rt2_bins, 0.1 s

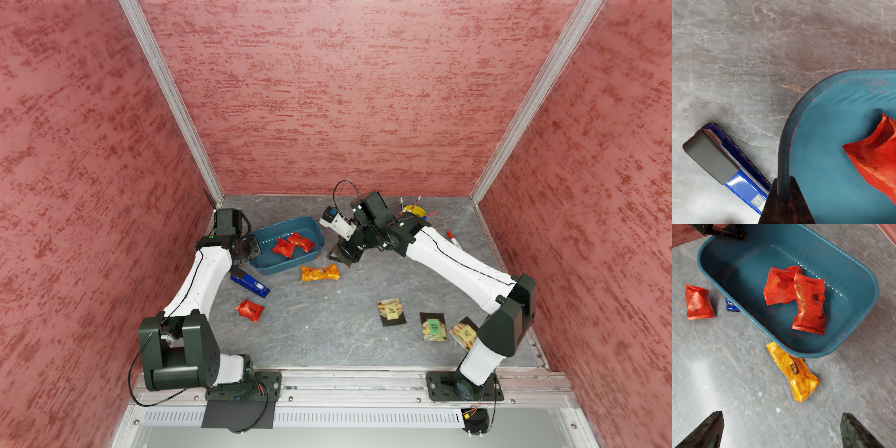R 309 53 252, 28 62 -73, 90 -43 -2, 73. L 350 327 157, 50 3 -86, 35 -92 18, 3. Camera -117 59 884, 62 -1 -78, 0 -100 1

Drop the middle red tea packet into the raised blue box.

0 126 126 129 128 128 128 50 140 137 129 127 128 143 255
